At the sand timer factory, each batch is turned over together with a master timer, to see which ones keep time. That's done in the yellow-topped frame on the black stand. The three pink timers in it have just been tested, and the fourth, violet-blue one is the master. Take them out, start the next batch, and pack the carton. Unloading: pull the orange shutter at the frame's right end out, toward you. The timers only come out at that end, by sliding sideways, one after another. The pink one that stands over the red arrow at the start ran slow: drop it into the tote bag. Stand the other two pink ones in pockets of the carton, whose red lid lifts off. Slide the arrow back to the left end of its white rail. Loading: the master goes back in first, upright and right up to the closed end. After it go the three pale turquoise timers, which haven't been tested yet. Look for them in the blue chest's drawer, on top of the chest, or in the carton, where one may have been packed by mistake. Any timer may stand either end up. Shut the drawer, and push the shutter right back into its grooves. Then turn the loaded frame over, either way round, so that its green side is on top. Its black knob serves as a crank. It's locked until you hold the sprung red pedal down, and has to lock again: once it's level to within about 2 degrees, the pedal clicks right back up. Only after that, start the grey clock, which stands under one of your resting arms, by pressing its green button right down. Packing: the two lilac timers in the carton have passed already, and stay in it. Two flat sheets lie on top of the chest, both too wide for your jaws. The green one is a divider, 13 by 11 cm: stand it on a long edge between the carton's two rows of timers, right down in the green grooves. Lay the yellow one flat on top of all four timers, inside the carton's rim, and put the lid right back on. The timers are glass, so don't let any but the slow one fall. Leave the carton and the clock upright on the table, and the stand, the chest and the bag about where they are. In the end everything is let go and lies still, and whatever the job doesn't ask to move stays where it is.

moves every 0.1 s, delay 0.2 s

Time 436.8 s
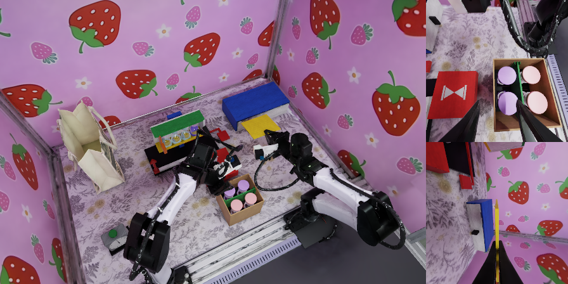C556 R552725413449523583492403522004 L513733363562575522538496407062

L463504493503502499507
L464514494503502500500
L464518496504501500500
L477511499505502499500
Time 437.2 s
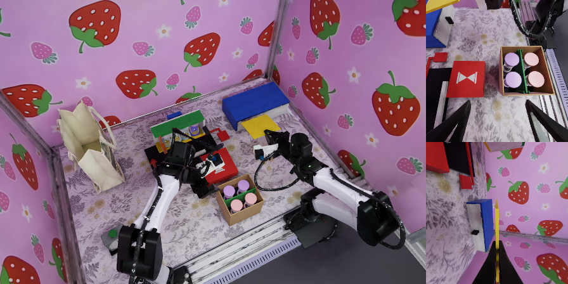C556 R552725413449523583492403522004 L498730363562574525539498408088

L479512500506501500500
L479515501506501500500
L472521502506499500500
L477516504506499500500
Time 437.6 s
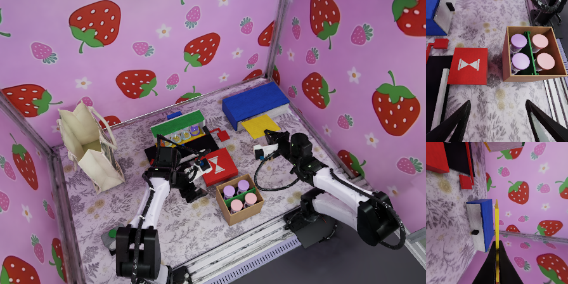C556 R552725413449523583492403522004 L489737361561575525540498408088

L478518505506499501500
L478521505505499501500
L472528504504497501500
L477525504503498501500
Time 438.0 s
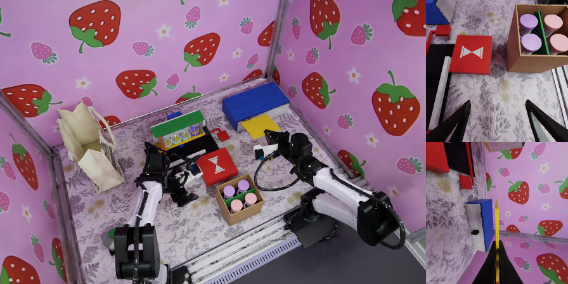C556 R552725413449523583492403522004 L480743361559576529543500410088

L478526502502497501500
L478524501502496501500
L475526499500495501500
L477524499500495501500
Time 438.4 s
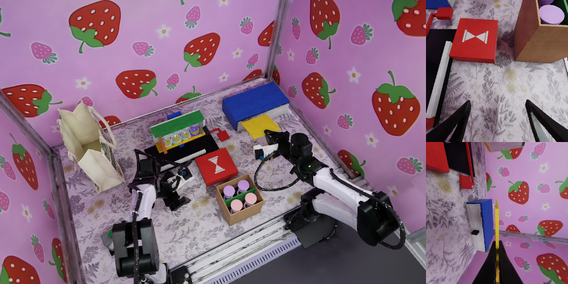C556 R552725413449523583492403522004 L471751360556577531547501412088

L484518501501497501500
L487514500501498501500
L488512500500498502500
L488512499500497501500
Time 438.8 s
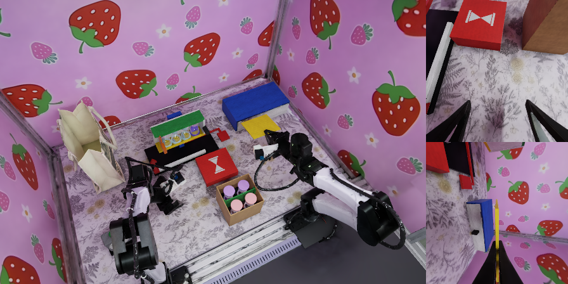C556 R552725413449523583492403522004 L464757359554578533552500415088

L489512498499497501500
L490512498499497501500
L491511498499497501500
L491511498499497501500
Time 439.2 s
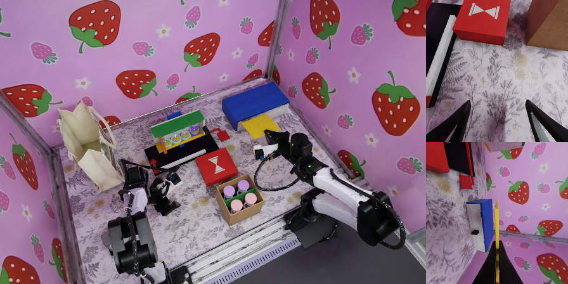C556 R552725413449523583492403522004 L461759359553578534554500416088

L491512498499497502500
L492510499
L495509499
L496508500
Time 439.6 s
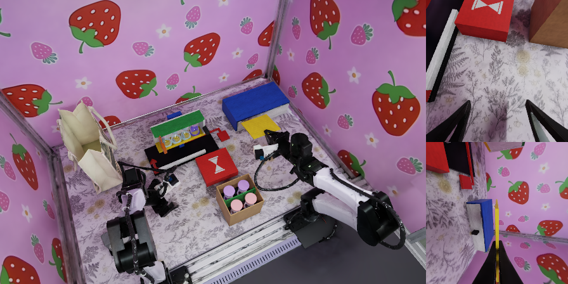C556 R552725413449523583492403522004 L459760359552578535556499417088

L497508500
L497508499
L497508499
L497506499
L498503501
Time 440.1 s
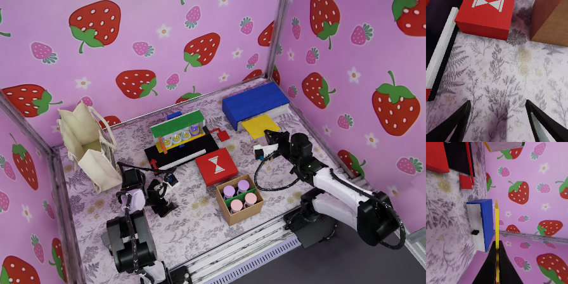C556 R552725413449523583492403522004 L458761358551578535557499418088

L498501501
hold
hold
hold
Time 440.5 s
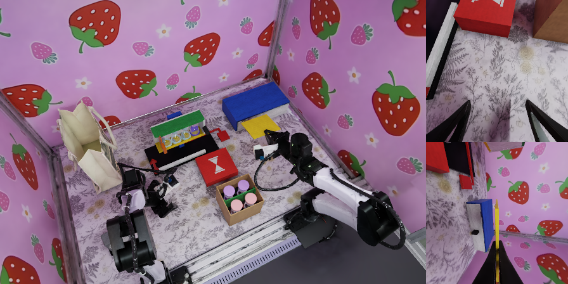C556 R552725413449523583492403522004 L458762359550579535557500418088

hold
R505508490495507499498
R510516480489513497498
R505511469484517498498
R502502467480521499498
R500491469482522500498
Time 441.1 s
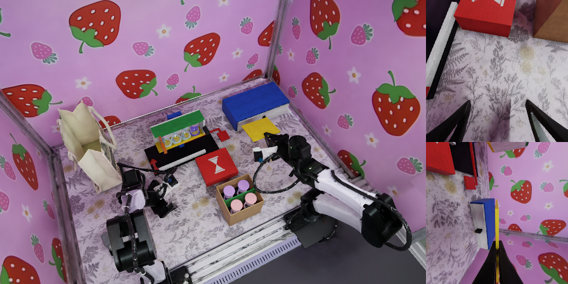C556 R551727409452527583491404527004 L457762359550579535557500418088

R502486471485523501498
R505488471488521501498
R505488471490520502498
R509488481494517502498
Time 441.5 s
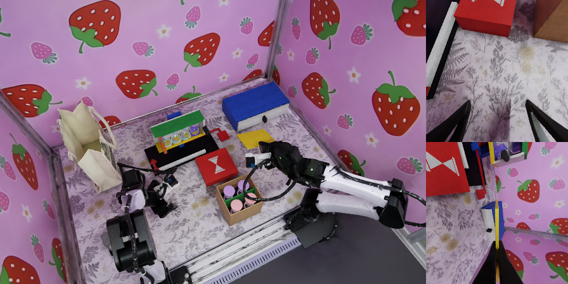C556 R544722396458540581495410543004 L457762359550579535557500418088

R506485481497515503498
R503482478499512503498
R499481478501509503498
R497481475503507504498
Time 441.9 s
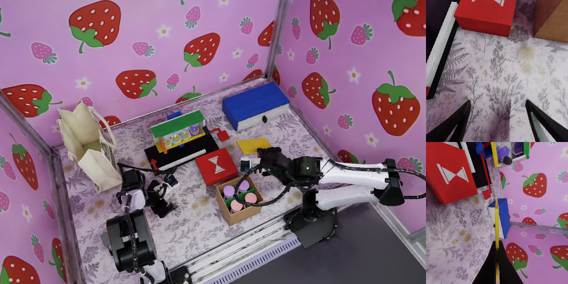C556 R542720387466547581499414550003 L457762359550579535557500418088

R499485473504505503498
R498485474505503503498
R498488472506502504498
R499493471508500504498
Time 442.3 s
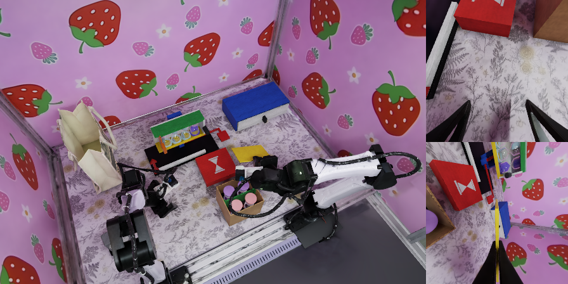C556 R536717376465547581499414551003 L457762359550579535557500418088

R498495471508498503498
R498497471509498503498
R497497471509498504498
R497498471509497503498
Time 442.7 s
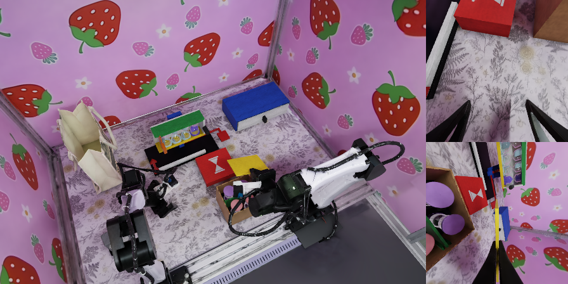C556 R533718365460545580497412547003 L457762359550579535557500418088

R497501471509495502498
R496500473509495502498
R494500474509494501498
R494498478508495501498
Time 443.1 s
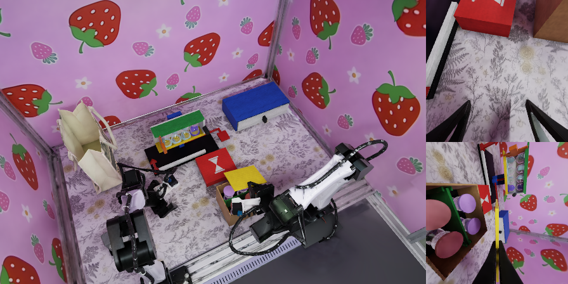C556 R531723353456541580493410542003 L457762359550579535557500418088

R496495485507496501498
R497496491506496501498
R498498495507497501498
R499500497507497500498
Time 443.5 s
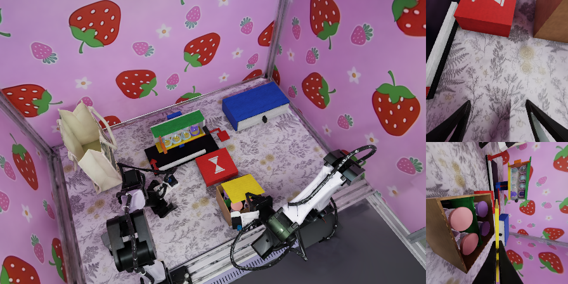C556 R529726346452539579490409539003 L457762359550579535557500418088

R499502497507497500498
R499502498507497499498
R499502498507497499498
R499503498507497499498
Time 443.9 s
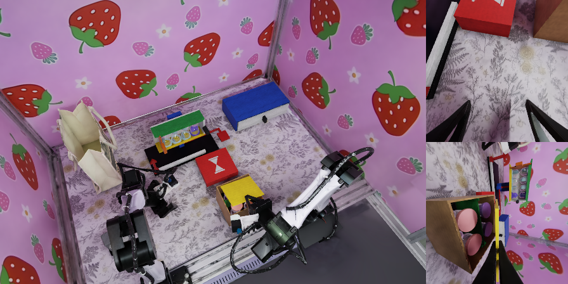C556 R528728345452538579489408538003 L457762359550579535557500418088

R500502498506497500498
R500499499506497500498
R500496500506497500498
R500495500506497500498
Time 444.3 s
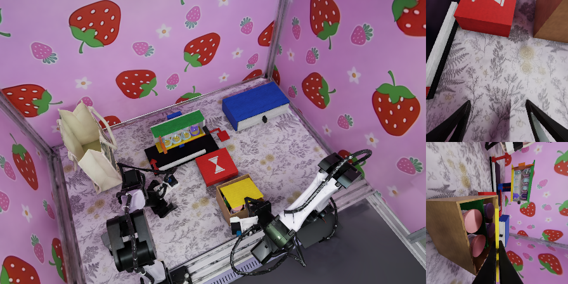C556 R528731344452538579488408537003 L457762359550579535557500418088

R500494501506497500498
R501494501506497499498
R501494501506498499498
R501495501505499499498
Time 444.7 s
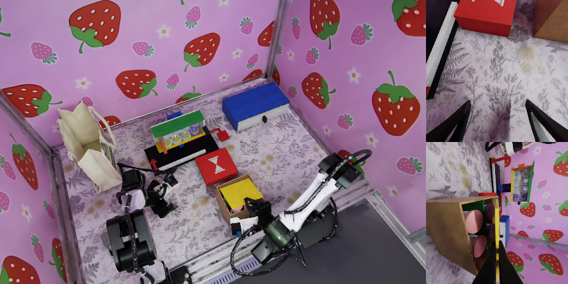C556 R528731344451537579489408537003 L457762358550579535557500418088

R501497502504499499498
R501498502
hold
hold
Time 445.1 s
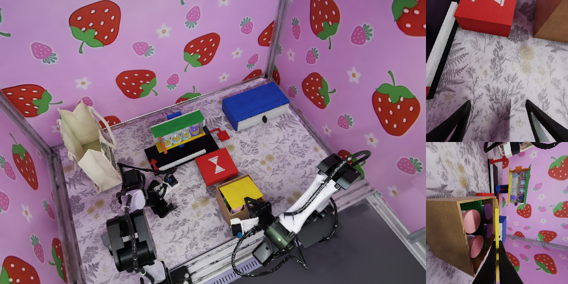C556 R528730344449534579488406532003 L457762358550579535557500418088

hold
hold
R500507500
R500512501501500501498
R500515500
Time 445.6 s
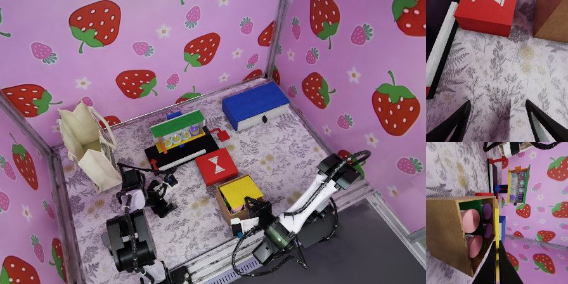C556 R528730344449533580487406531003 L457762358550579535557500418088

R498516499501500503498
R496514497500500503498
R496511496498501503498
R497507497497501503498
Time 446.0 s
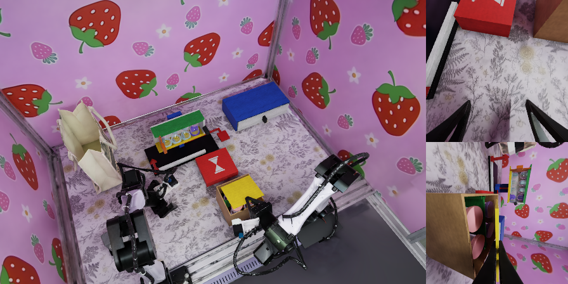C556 R529733345449531581486405527003 L457762358550579535557500418088

R496506499499501503498
R495507502501501504498
R495508504503501504498
R494508506504501504498
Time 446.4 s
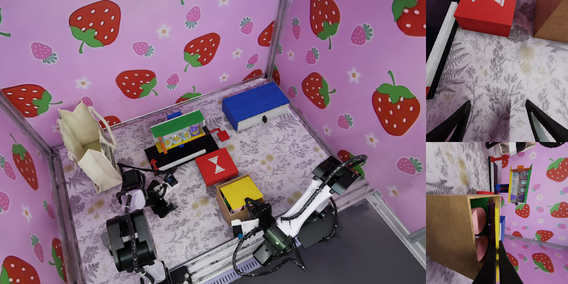C556 R529734345449530581487405527003 L457762358550579535557500418088

R494506504503501504498
R495504503501501504498
R496503501500500503498
R497503501499501503498
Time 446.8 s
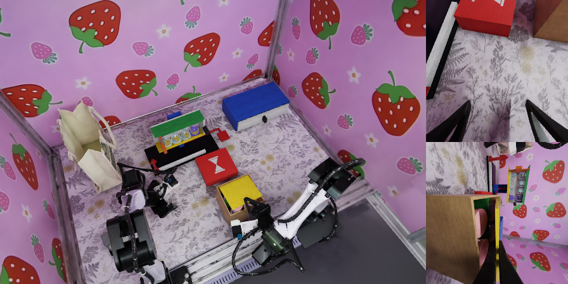C556 R528736346448525582488403522003 L457762358550579535557500418088

R497502500
R497502500
R497502500
R497501500
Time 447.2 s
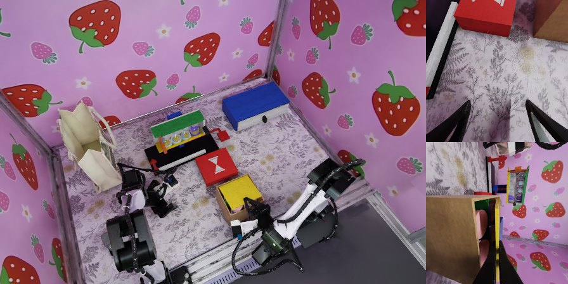C556 R528736346448524582490403522003 L457762358550579535557500418088

R498501500
hold
hold
hold
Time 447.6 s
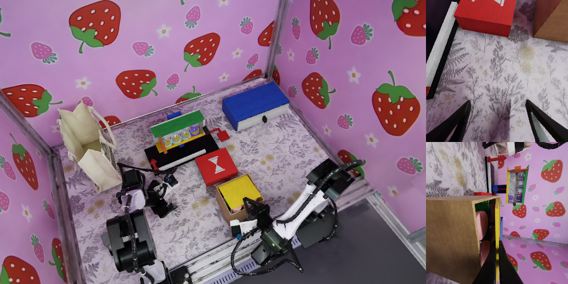C556 R527736346448524582491403522003 L457762358550579535557500418088

hold
R498505497493498494514
R497510494487497489512
R499510495479497486517
R503510496476496483508
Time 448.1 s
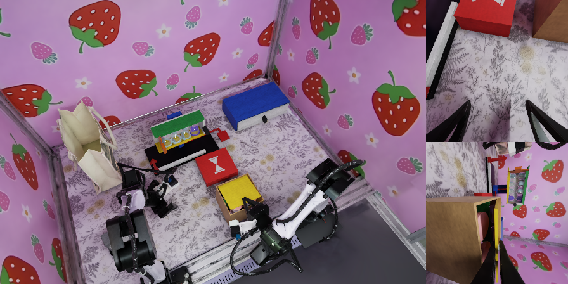C556 R527737346448526581490404524010 L457762358550579535557500418088

R504508498474496483511
R503508498473495483507
R502505497480496489500
R500501495488496495500
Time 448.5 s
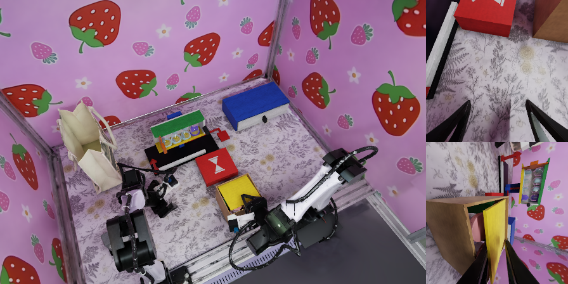C556 R527737348453549574482413546026 L457762358550579535557500418088

R506496489494497496500
R513491487497499497500
R515486482497499498500
R516486480497499498500
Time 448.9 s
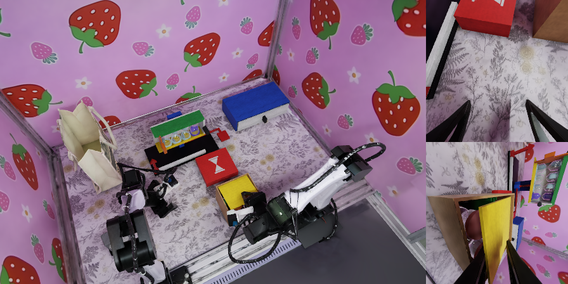C556 R527737349456559568478420555028 L457762358550579535557500418088

R516487480498499497500
R516487479498499497500
R514492486499499497500
R513497493499500497500
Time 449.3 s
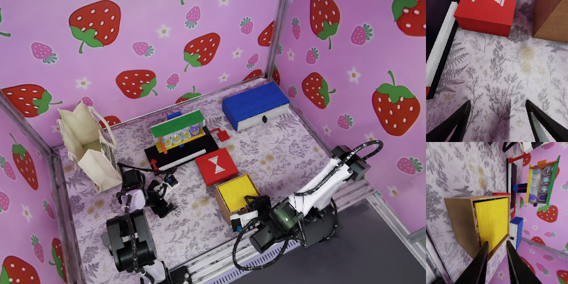C556 R529732342454559566478420556028 L457762358550579535557500418088

R511500500499500496500
R508501499499499496500
R507501498499499497500
R506501497499499497500
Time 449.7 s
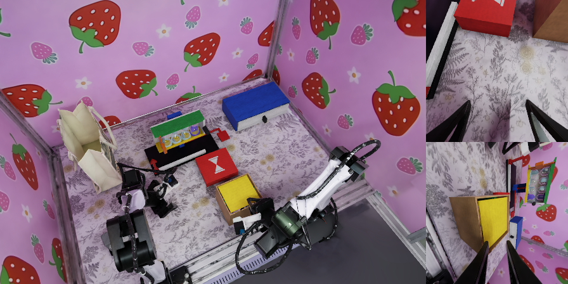C556 R531730340454559566478420556028 L457762358550579535557500418088

R505500497
R503500498
hold
hold
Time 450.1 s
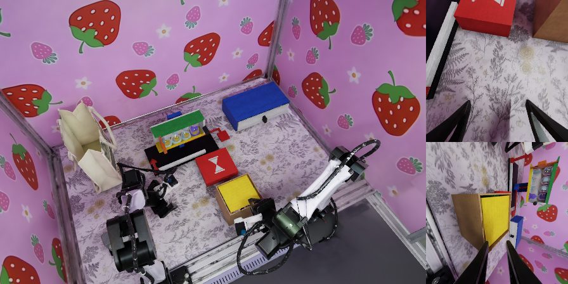C556 R532730340455561566476421557028 L457762358550579535557500418088

hold
hold
R499486502495495495540
R498472505491491489540
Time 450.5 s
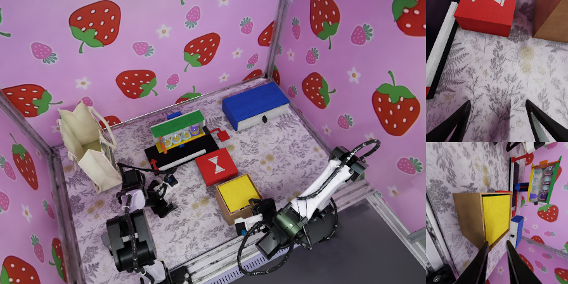C556 R532730339456561566475421557028 L457762358550579535557500418088

R492458514485489490524
R488453522483489492500
R486464528485489494500
R483474528486488497500
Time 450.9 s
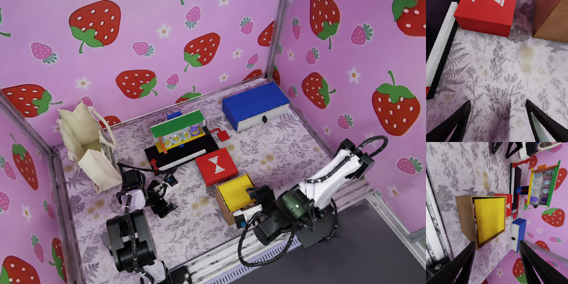C556 R531720342455570555472430566069 L457762358550579535557500418088

R482487528487487499500
R479491527487487503500
R477495526488487506500
R476497526488487509500
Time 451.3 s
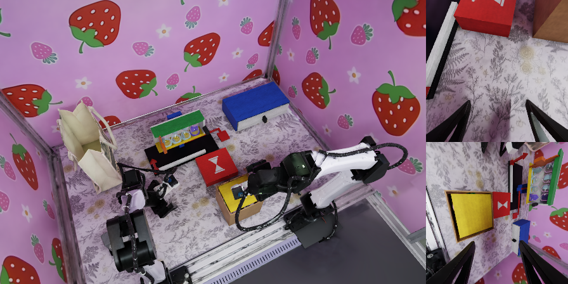C556 R529711356457579544469442575070 L457762358550579535557500418088

R476504528488487510500
R476510529488486511500
R477517528488486511500
R477519527488485513500
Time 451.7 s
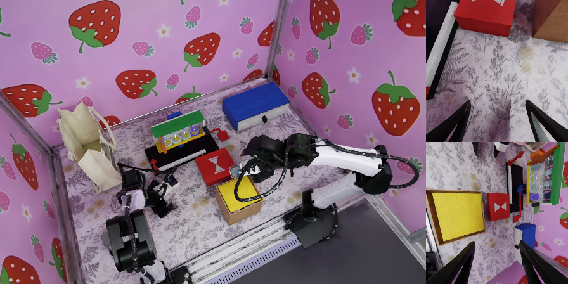C556 R527711369453582533470451582070 L457762358550579535557500418088

R477515519491486512500
R478519519491486511500
R480521522491487512500
R484524524491488511500
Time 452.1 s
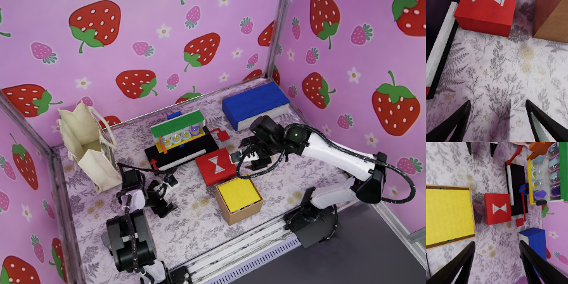C556 R526717379447582520470459586070 L457762358550579535557500418088

R487528526490489511500
R487529523490488512500
R489532525489489512500
R490523516492490511500
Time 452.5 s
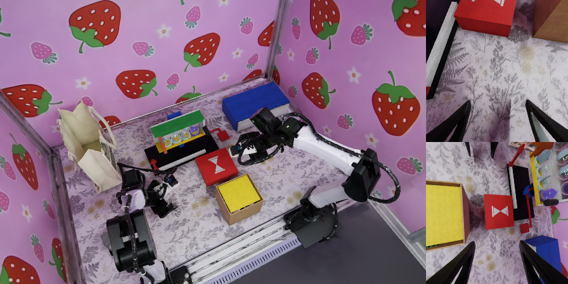C556 R525726387442581508468468589070 L457762358550579535557500418088

R491523514492491511500
R493526514490491511500
R497535519487492510500
R499541521486493509500
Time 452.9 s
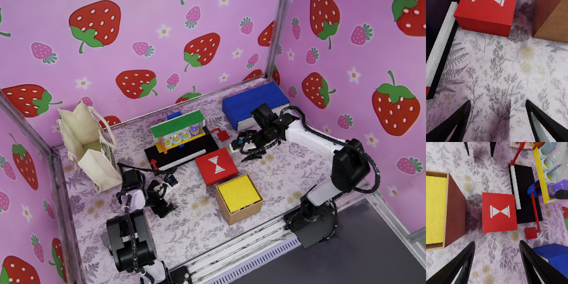C556 R524734394437578497466476591070 L457762358550579535557500418088

R498538519486492510500
R497533519488492511500
R495529519490494510500
R495526515493496509500
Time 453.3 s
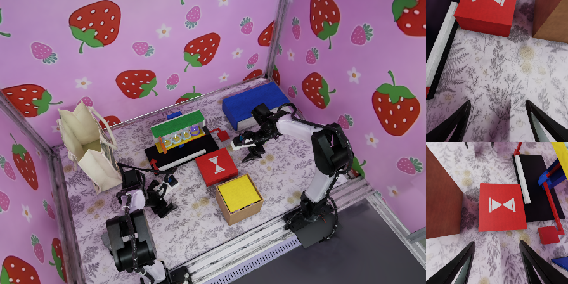C556 R526749401436575482464492593070 L457762358550579535557500418088

R495522511494497508500
R496519510495498507500
R496511508497499507500
R496510504498499506500
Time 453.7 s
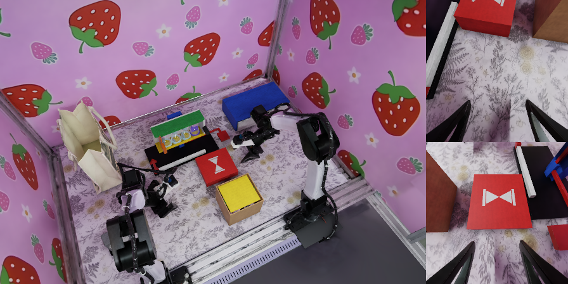C556 R526758405435571473461499592070 L457762358550579535557500418088

R495510501499499505500
R495512499498499505500
R495514497498500504500
R496515496497500504500
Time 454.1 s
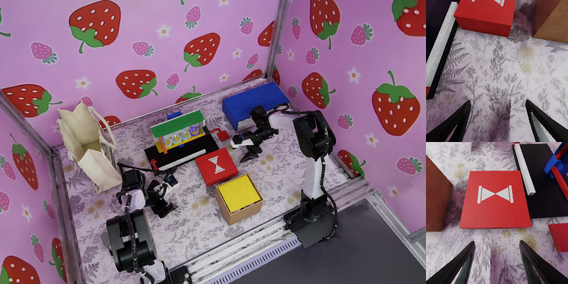C556 R525761407434570473461499592070 L457762358550579535557500418088

R497515495496500503500
R497516493496500503500
R497514492495500503500
R498512492496499503500
